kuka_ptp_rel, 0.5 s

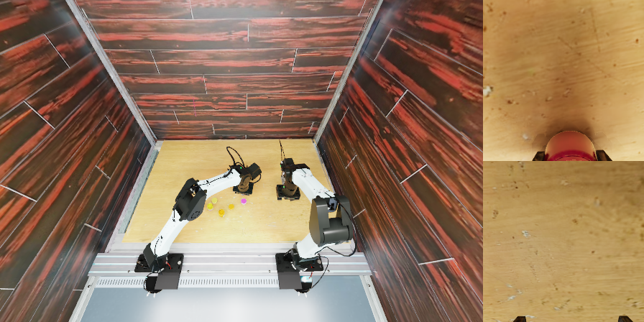R joints 6 91 64 -62 0 7, 269 -275 87, -1 -1 -100, 0 -100 1, 55. L joints -50 140 118 -59 -8 -37, 347 -67 21, 20 -3 -98, -20 -98 -1, 31. Camera -112 -56 884, 62 0 -79, 0 -100 0

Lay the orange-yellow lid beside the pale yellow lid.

R: PTP_REL {A1 -0.02, A2 0.07, A3 0.21, A4 -0.20, A5 -0.30, A6 0.02}
R: GRIP(55.7)
L: PTP_REL {A1 -0.04, A2 -1.29, A3 0.06, A4 -1.09, A5 -0.29, A6 -0.04}
L: GRIP(48.4)
